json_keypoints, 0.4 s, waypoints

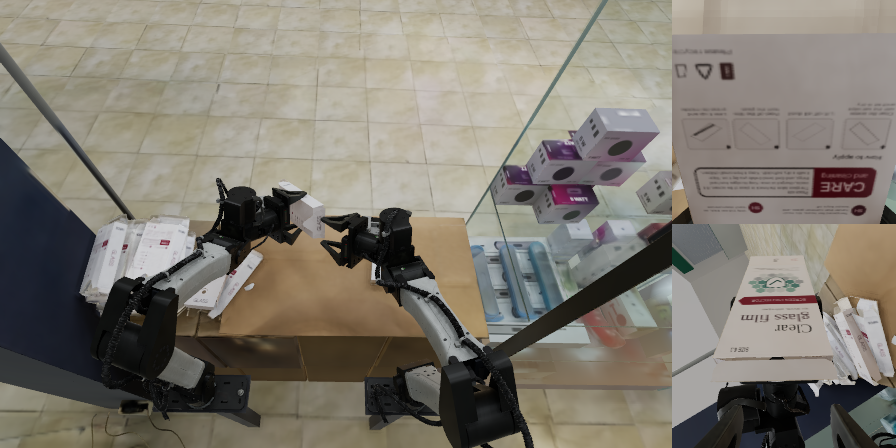R 308 -38 227, 48 83 -28, -50 0 -87, 57. L 393 25 189, 60 -72 -34, 49 -1 87, 81. Camera -129 -47 943, 54 -1 -84, 1 -100 2
{"right": {"points": [249.8, -137.2, 260.6, 327.0, -37.6, 260.1, 288.6, -37.8, 193.5]}, "left": {"points": [320.6, 111.9, 230.3, 417.5, 25.0, 233.1, 368.1, 25.9, 144.9]}}

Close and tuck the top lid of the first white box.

{"right": {"points": [276.3, -128.8, 264.4, 351.7, -28.0, 258.6, 310.8, -30.5, 193.6]}, "left": {"points": [321.3, 112.3, 230.1, 418.2, 25.9, 231.3, 369.7, 26.8, 145.2]}}
